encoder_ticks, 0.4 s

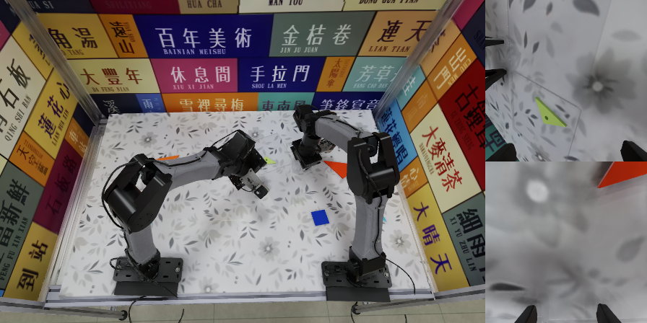R joints 18 122 90 -56 0 84, 382 -181 18, 1 0 -100, -92 -40 -1, 51. L joints -42 103 64 -16 11 100, 311 -7 71, 28 -51 -81, -47 67 -58, 84. Camera -141 35 906, 51 0 -86, 2 -100 1
2257,3441,3072,1407,2053,3006,51,1568,3224,2781,1864,2174,3188,84

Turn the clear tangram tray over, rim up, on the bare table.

2257,3441,3071,1403,2053,3007,50,1549,3303,2828,1903,2203,3269,84
